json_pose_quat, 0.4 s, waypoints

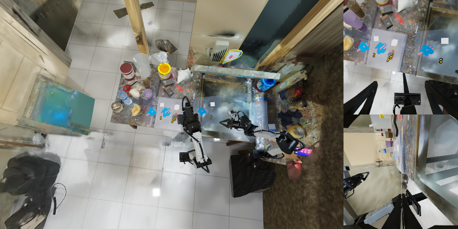R 259 67 127, 24 92 -31, -14 -29 -95, 2. L 273 362 296, 45 2 -90, 2 -100 -1, 94. Camera -12 481 1425, 26 -1 -96, -4 -100 0
{"right": {"position": [0.259, 0.067, 0.127], "rotation": [0.584, -0.800, 0.126, -0.055], "gripper": 0.002}, "left": {"position": [0.273, 0.362, 0.296], "rotation": [0.007, -0.973, -0.010, -0.229], "gripper": 0.094}}

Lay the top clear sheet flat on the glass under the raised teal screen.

{"right": {"position": [0.256, -0.082, 0.105], "rotation": [0.593, -0.789, 0.134, -0.091], "gripper": 0.000}}
